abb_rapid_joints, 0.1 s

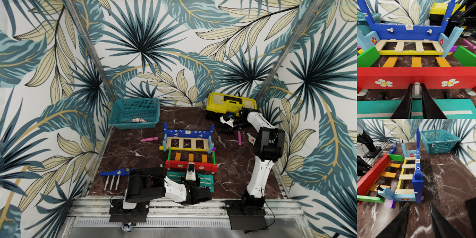R joints -7 125 101 -73 -60 -98, 416 -206 140, 4 87 -50, 100 -5 0, 41. L joints -85 109 47 -1 -68 -64, 184 -20 64, 93 -9 -35, -8 -100 5, 17. Camera -114 68 893, 63 -1 -78, 0 -100 2
T_ROB_R: MoveAbsJ [-7.1,124.5,101.0,-72.6,-59.7,-98.3], vmax, fine, tool0;
T_ROB_R: g_MoveTo 40.9;
T_ROB_L: MoveAbsJ [-84.9,109.2,47.4,-1.0,-67.7,-64.0], vmax, fine, tool0;
T_ROB_L: g_MoveTo 16.8;

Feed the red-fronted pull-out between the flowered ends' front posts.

T_ROB_R: g_MoveTo 40.6;
T_ROB_L: MoveAbsJ [-85.6,111.6,46.7,-2.3,-75.4,-65.9], vmax, fine, tool0;
T_ROB_L: g_MoveTo 0.0;
